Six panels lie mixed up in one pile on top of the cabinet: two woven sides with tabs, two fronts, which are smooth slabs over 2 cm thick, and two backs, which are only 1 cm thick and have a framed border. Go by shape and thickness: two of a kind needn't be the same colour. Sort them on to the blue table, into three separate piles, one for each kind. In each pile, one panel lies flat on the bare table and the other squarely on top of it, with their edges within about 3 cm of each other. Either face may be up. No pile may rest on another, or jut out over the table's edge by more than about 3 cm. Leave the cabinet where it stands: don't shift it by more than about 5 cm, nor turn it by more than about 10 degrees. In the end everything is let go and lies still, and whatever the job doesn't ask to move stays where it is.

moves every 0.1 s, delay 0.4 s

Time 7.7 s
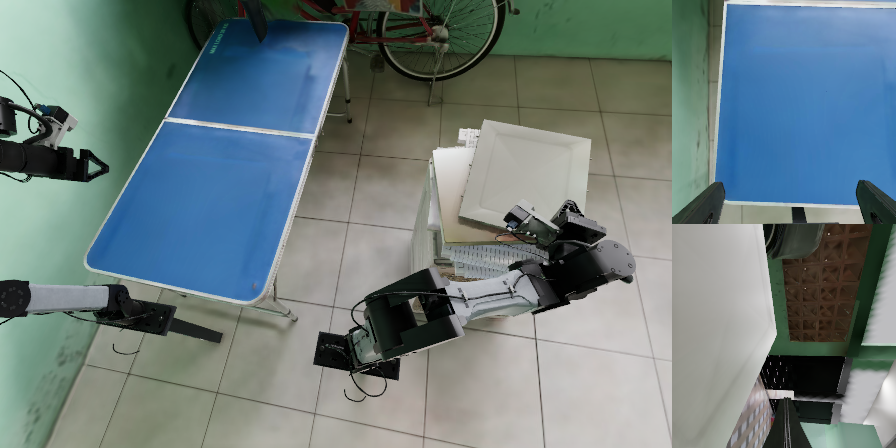C564 R599648334538517591513402513000 L342641361511588547598498481093

R477511566484510502500
R469511562485510503500
R465510559486510503500
R461510553487509504500
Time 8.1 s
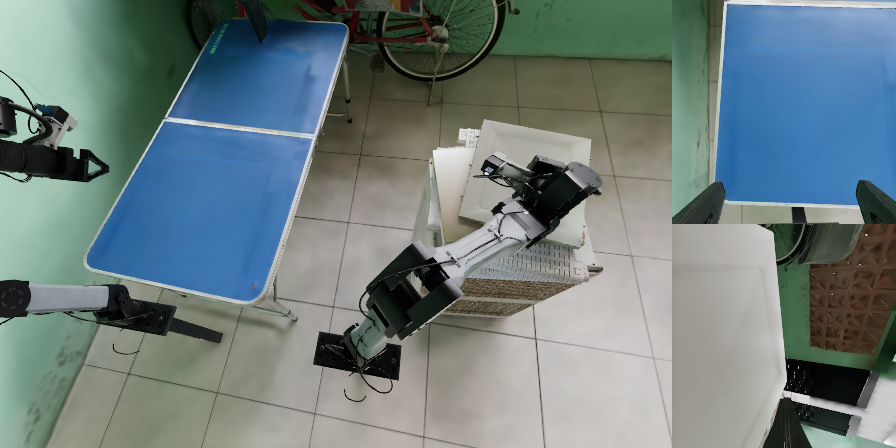C564 R592651361538535586518406530000 L342641361511588547598498481093

R459509548488509503500
R473509537491508502500
R486509529494508501500
R501507514497507500500
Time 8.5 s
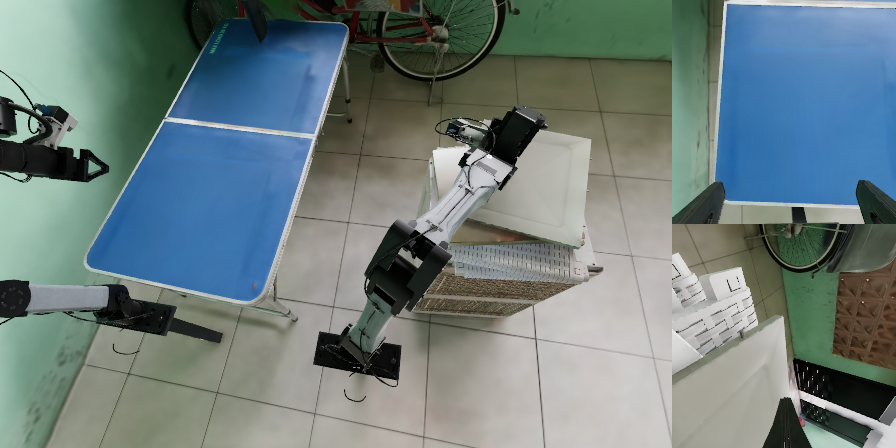C564 R576654383537552577525415546000 L342641361511588547598498481093

R508504502498505499500
R508502497499504499500
R505501499
R504501500
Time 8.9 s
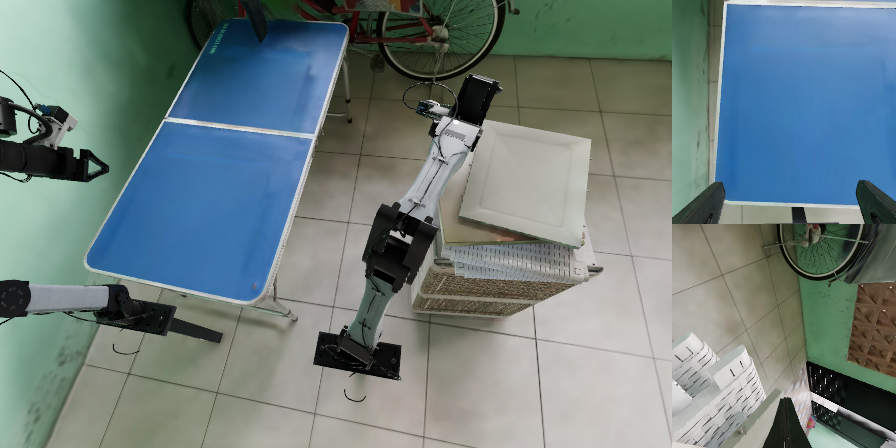C564 R566657394539559571529419551000 L342641361511588547598498481093

R503501500
R503501500
R503501500
R503501500
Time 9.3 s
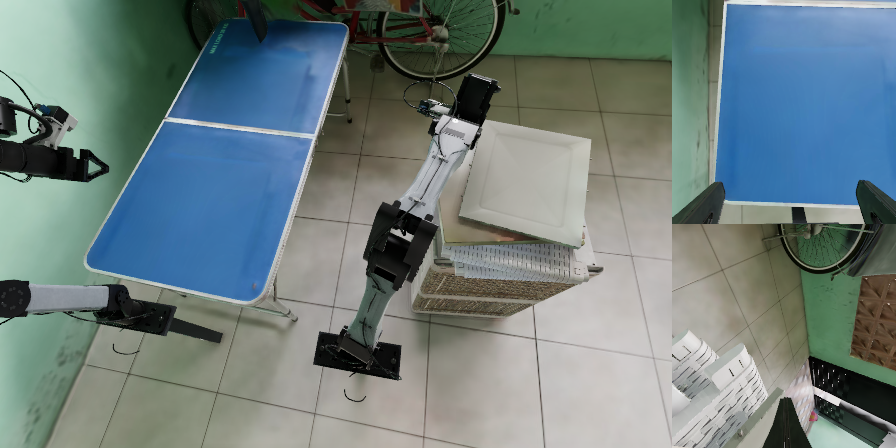C564 R567657394540559570530419551000 L342641361511588547598498481093

R503501500
R502501501
hold
hold
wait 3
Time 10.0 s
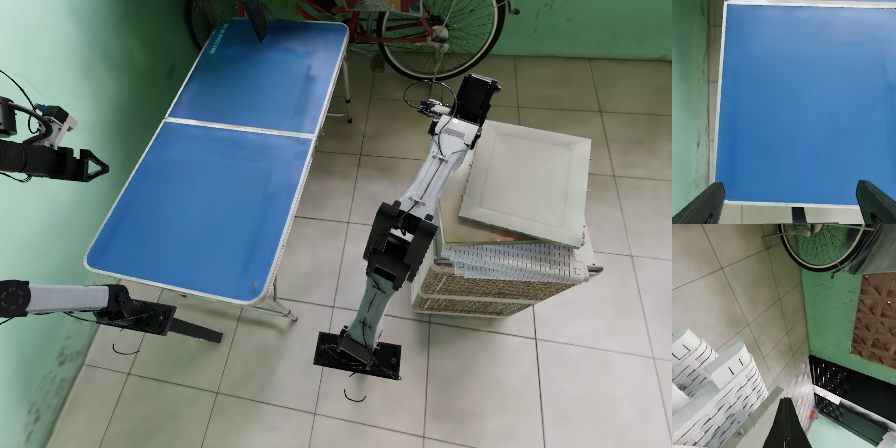C564 R567657394541559570530419551000 L342641361511588547598498481093

R501502501
R500502500
hold
hold
hold
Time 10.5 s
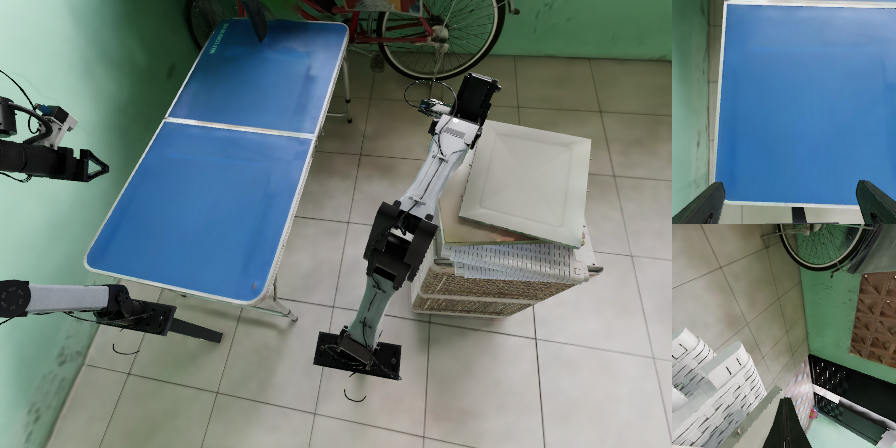C564 R568657394541559570530419551000 L342641361511588547598498481093

R504515498499500500500
R507529498498501501500
R509542496496500502500
R511548494495500503500
R516529493497500501500
R519509491499499500500
